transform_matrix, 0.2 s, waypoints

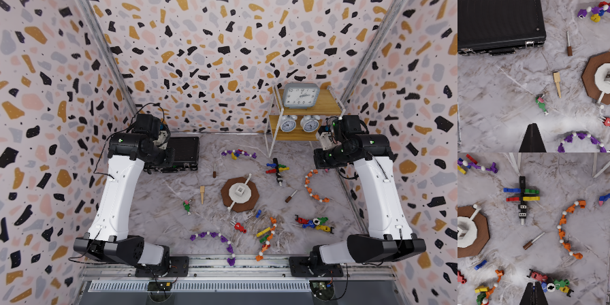R 293 -285 315, 44 5 -90, 8 -100 -2, 0. L 295 279 311, 46 -6 -89, -8 -100 3, 0. Camera -129 62 879, 64 -2 -77, 0 -100 2
right matrix: 0.897 0.079 0.435 0.293 0.063 -0.997 0.052 -0.285 0.438 -0.019 -0.899 0.315; gripper: 0.000
left matrix: 0.886 -0.081 0.456 0.295 -0.059 -0.996 -0.064 0.279 0.459 0.030 -0.888 0.311; gripper: 0.000

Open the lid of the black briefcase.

left matrix: 0.789 -0.078 0.609 0.351 -0.043 -0.996 -0.072 0.279 0.612 0.030 -0.790 0.311
